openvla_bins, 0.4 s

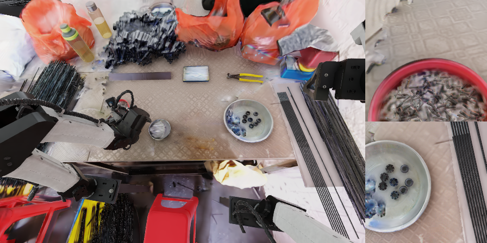R 322 -70 324, 13 -7 99, 99 9 -12, 94. L -268 -41 664, -46 -52 72, 85 -48 19, 94. Camera 593, -6 -41 -91

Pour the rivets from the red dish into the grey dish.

128 128 128 128 128 128 255 120 121 134 127 125 128 255
